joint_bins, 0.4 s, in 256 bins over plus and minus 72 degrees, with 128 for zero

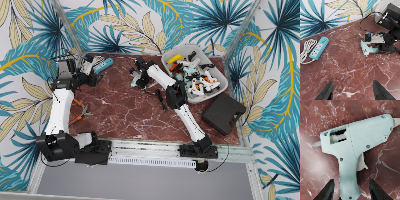R joints 38 153 143 -67 -4 -20, 433 55 28, 12 21 -97, 86 -52 -1, 54. L joints 11 64 62 -40 29 23, 326 282 273, 73 -36 -59, -44 -90 1, 57. Camera -188 -31 951, 48 2 -88, 5 -100 0

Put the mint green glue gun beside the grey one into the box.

128 130 130 128 127 128 152 128 128 128 128 128 128 160
